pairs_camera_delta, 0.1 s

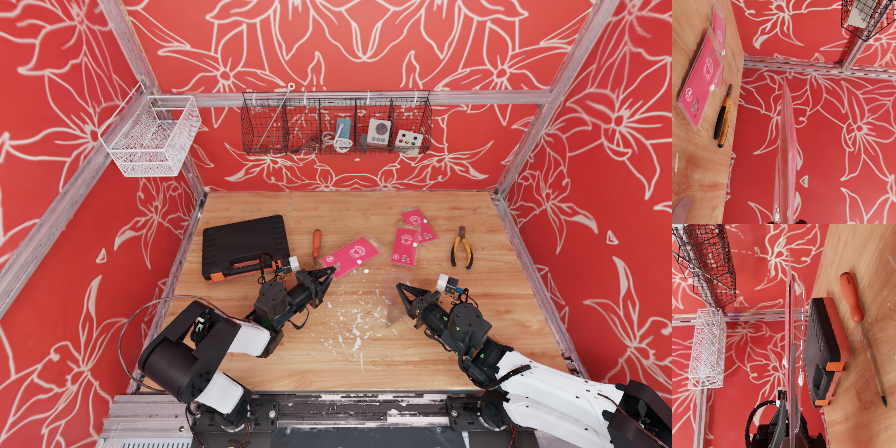R 163 159 781, -61 -53 59, 7 71 71, 1. L -14 127 830, 73 -51 45, -4 -69 -72, 9. Camera 875, -1 -64 -77

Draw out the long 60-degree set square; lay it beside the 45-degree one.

R: position x=-2 y=+6 z=+7 rotation rx=-1.7 ry=+1.0 rz=-0.8 grip=-1 | L: rotation rx=+0.1 ry=+0.0 rz=+0.0 grip=-4
